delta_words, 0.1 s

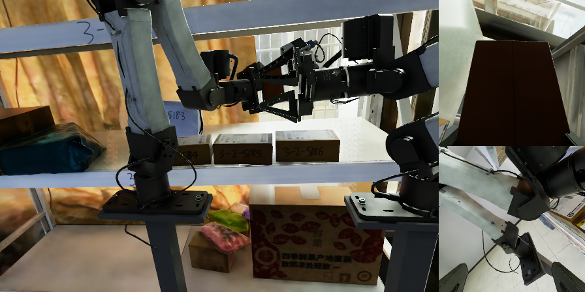R 76 84 504, -98 7 20, 18 73 66, 92. L 136 110 732, 86 6 51, -10 -96 27, 79. Camera 278, -3 34 94, 100 9 0

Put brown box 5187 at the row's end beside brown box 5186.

R right 28 down 19 away 57 tipnear 21 cw 12 tipleft 6 close 1 L left 12 down 19 near 5 tipnear 4 cw 6 tipright 1 close 5
